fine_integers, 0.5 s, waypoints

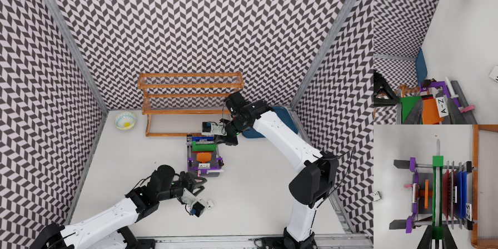R 354 -46 207, 11 49 -87, 99 1 13, 14. L 185 19 170, 30 -87 -39, -42 25 -87, 33. Camera -104 64 875, 64 1 -77, -1 -100 -2
35403,-4644,20742,-19307,-20274,-6409,1367,18520,1911,16970,-8462,24755,-17273,3305

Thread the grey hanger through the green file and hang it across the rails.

35332,-4667,20908,-19234,-20216,-6441,0,18567,1863,16989,-8669,24618,-17229,3310
